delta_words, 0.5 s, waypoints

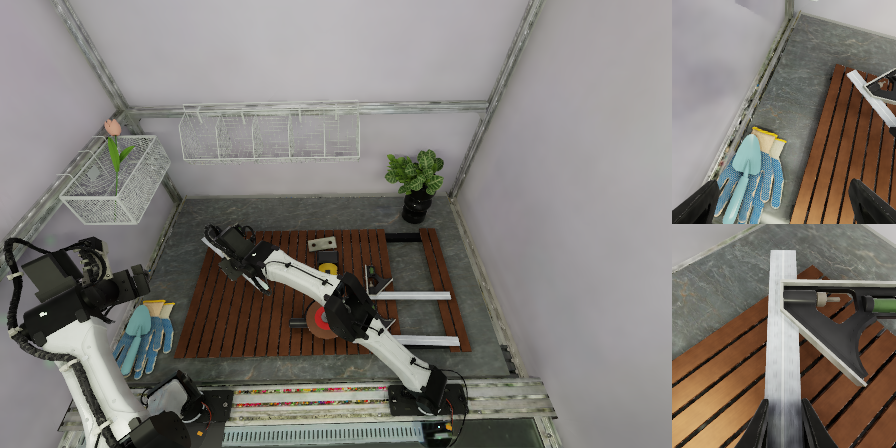R -319 766 481, -55 71 45, 63 0 77, 25. L -499 613 328, -25 72 65, 93 0 36, 94. Camera 883, 0 77 63, 100 0 0

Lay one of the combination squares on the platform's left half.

R left 7 down 30 away 29 tipaway 5 cw 7 tipleft 1 close 11
